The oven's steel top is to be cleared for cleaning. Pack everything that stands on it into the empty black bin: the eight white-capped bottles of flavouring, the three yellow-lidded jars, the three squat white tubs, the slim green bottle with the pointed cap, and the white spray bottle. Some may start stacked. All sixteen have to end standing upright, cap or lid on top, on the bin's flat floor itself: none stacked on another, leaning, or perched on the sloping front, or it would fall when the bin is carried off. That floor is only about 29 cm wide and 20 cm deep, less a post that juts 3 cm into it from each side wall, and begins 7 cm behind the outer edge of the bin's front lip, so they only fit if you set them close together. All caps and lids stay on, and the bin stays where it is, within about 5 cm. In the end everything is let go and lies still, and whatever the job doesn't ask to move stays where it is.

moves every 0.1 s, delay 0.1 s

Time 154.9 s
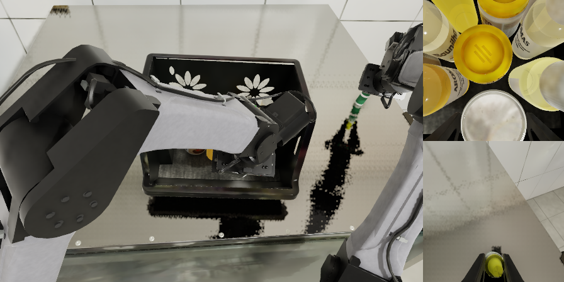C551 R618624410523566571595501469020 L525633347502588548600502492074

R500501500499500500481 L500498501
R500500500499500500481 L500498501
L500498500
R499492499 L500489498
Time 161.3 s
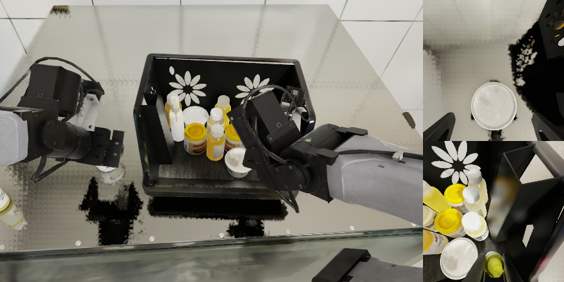C551 R541614345523567571595500470020 L451625347508583555599502484090

hold
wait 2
R498507503 L500507502
R497512505 L500513504
R496514505 L501514504
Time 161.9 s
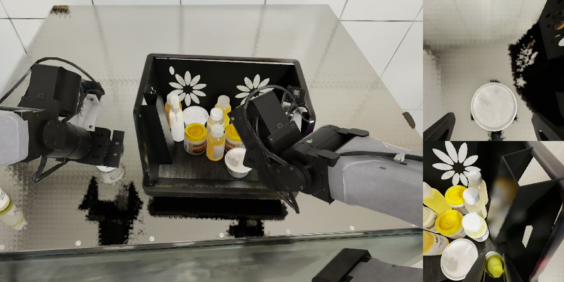C551 R541614345523566572595501469020 L451626347508583555599502484090

R495515506 L501514502
R495513506 L500513501
R495511506 L499515499
R496510505 L499517496
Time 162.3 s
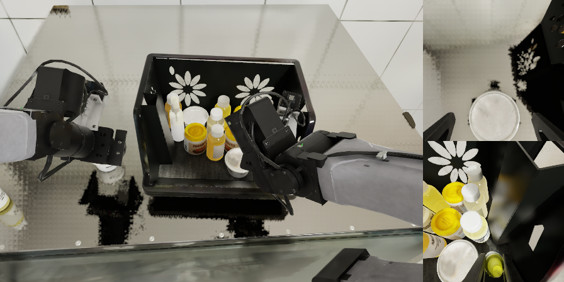C551 R541618346523566572595501469020 L452628350508582556599502484090

R496511505 L499518494
R496512504 L499519494
R496513504 L499519494
R497509503 L499516493
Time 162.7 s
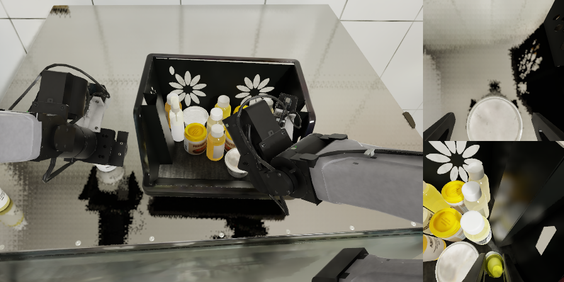C551 R540620347523566572595501469020 L452630352508582557599502484090

R497506502 L499513492
R498505501 L499511491
R498505500 L498511490
R499506500 L498512489
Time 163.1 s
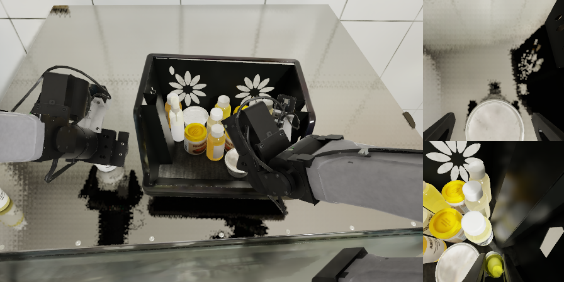C551 R539621348522565572595502469020 L452631352508581558599502484090

R499506500 L498512489
R499505500 L499510491
R499503499 L499505496
L499502498
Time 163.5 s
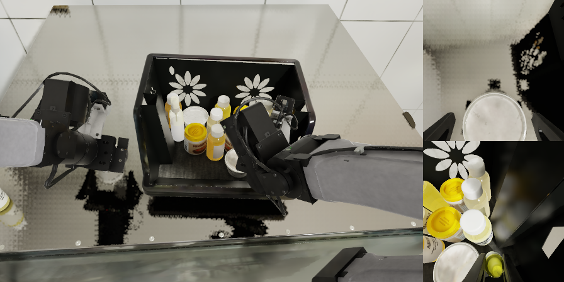C551 R539622348523566572595500469020 L452633350508583556599502484090

hold
hold
hold
hold
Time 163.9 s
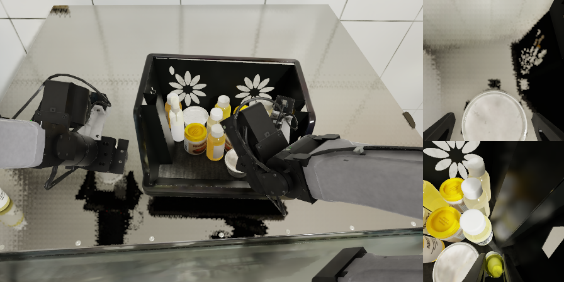C551 R539622348523566572595500469020 L452634349508583555599502484090

hold
R499501500500500500514 L500499500501500500460
R499501500500500500513 L500499500501500500460
R499501500500500500512 L500499500500500500460
L500499500500500500460
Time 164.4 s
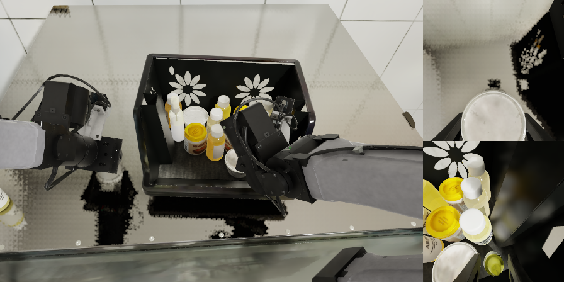C551 R539622348523566571595500469032 L452634350508583556599502484064

L500499500500500500460
L500499500500500500460
R499492497 L500491500
R498485494 L500483500
R497472489 L501469495
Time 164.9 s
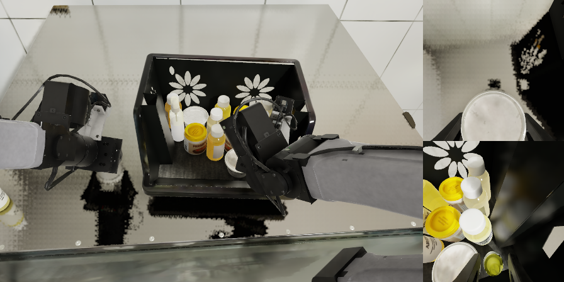C551 R539623348523566571595500469032 L452634349508583555599502484064

R496458486 L502456491500499499490
R506445484500501501500 L505447484501497499490
R519441481 L508447475500496500490
R532447481495501498511 L509457466497495500490
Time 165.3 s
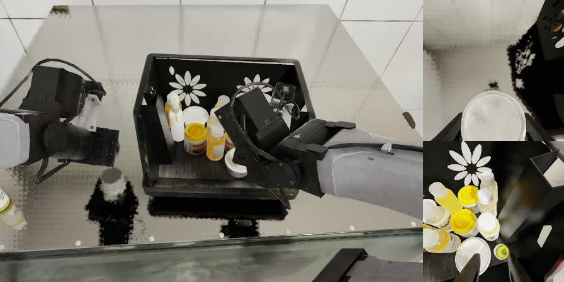C551 R536611345519566573596504472032 L453623346509582557599501484064

R538454482493500497511 L507464463496493501490
R541466486491498496520 L507468464495492501490
R537473489490494496515 L509470465496491502490
R534478493490492497523 L514471469497489502490
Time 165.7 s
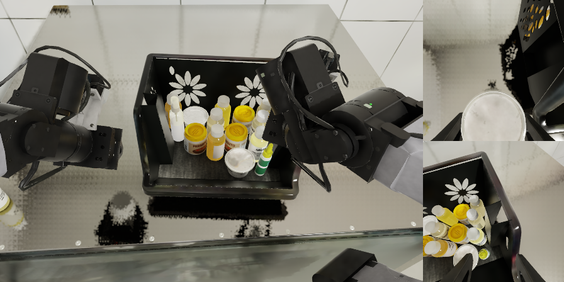C551 R548595343522566572594505467053 L459613336509583556599500485064

R531479497491491498516 L516472471497488502490
R529480501492489500525 L519476476498486501490
R527481504494488500517 L520478480499485501490
R526483507495487501513 L523482486499483502490
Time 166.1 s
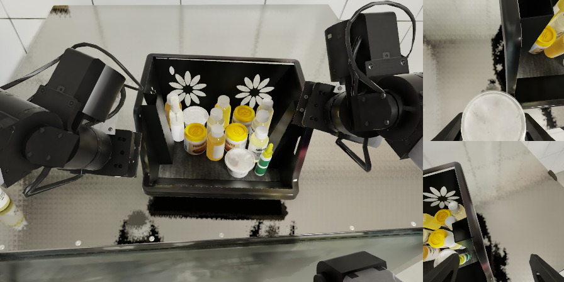C551 R562590344524571566594501465083 L469606328507584554599499489064

R523486510495487501500 L524487492499482502490
R523488512496487501500 L524493501500481503490
R523488513497487502500 L523497506501481503490
R522490513498488502500 L521501515503482503490
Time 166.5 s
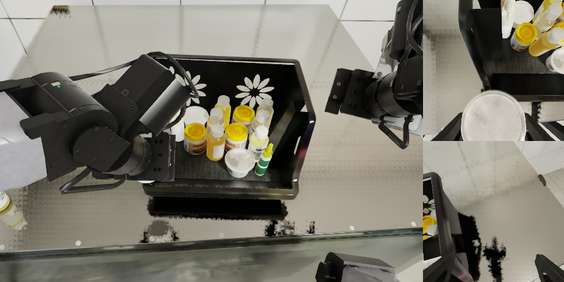C551 R575588347523575562594499467091 L482605325502586551600499498064

R521487514501488502500 L520504522504483502490
R515487512502489501500 L517508527505484502490
R512487511503490501500 L518508531506485501490
R507486510504491501500 L520509535508487500490
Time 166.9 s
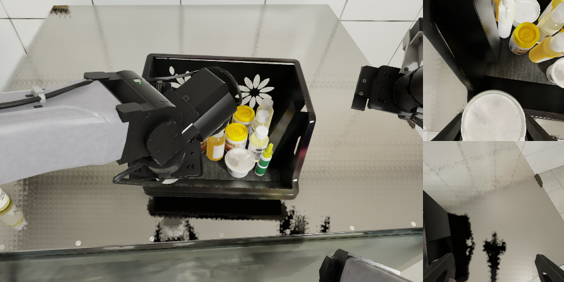C551 R585588350519578559596499470091 L490611329492587548599502512064

R506485509505493501500 L520508536508489500490
R502485508505494500500 L514502528508492500490
R499485507505495500500 L510501525508493500490
R498485507505495500500 L508500523508494500490
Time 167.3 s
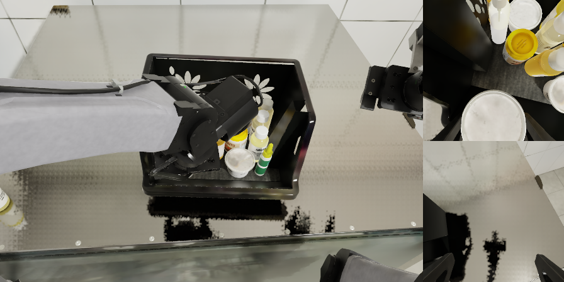C551 R588589350517579559596499474091 L496618336488587549598502520064

R498485506505496500500 L507503524507494501490
R498485506505497501500 L506501520506495501490
R498485506505497501500 L503499518506496501490
R498488505504498501500 L501497517506496501490
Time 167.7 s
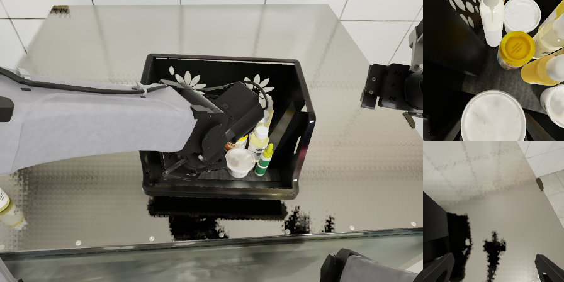C551 R587587351516578561597499475091 L498622339487586549597501523064

R498494502 L500498517506496502490
L499499516505496503490
L498499515505496503490
L497498515505496502490
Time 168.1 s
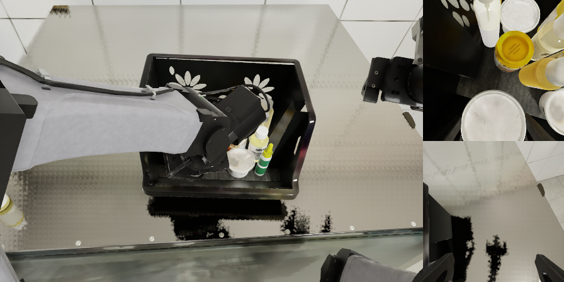C551 R587585352514576563597501477091 L500625340487586550597501523064

L496498515505496502490
L496497514505497502490
L495496512504497503490
L495495510504497503490
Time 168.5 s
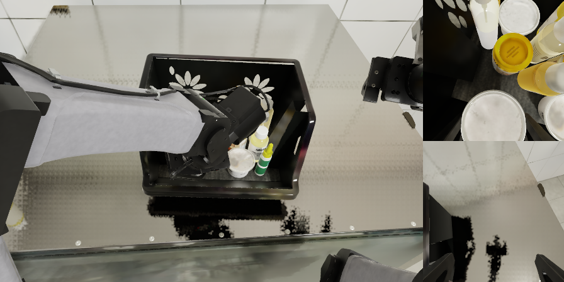C551 R587585352514576563597501477091 L500626342488585551597499524064

L494496509504497504490
L494496509504497504490
L494496509503497504490
L495495508503498503490
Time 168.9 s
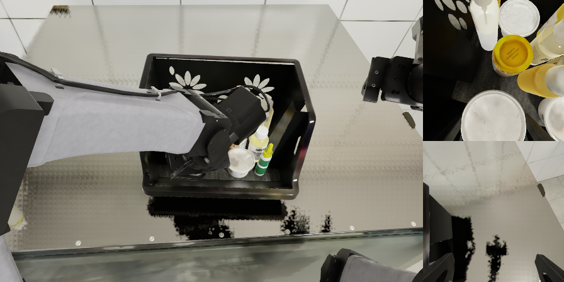C551 R587585352514576563597501477091 L500626342487585552597500525064

L496494506502498502490
L497496502
L499498500
L498500498
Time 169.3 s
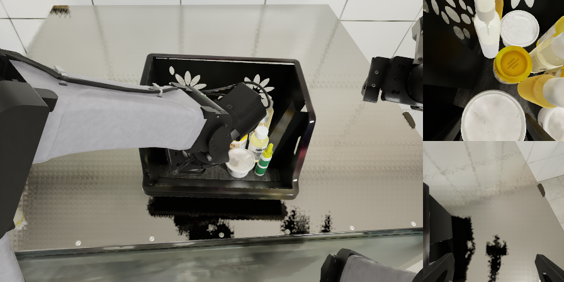C551 R587585352514576563597501477091 L499624345485583554596500527064

L498501497
L498502497
L499502498
L499501498
L500501498
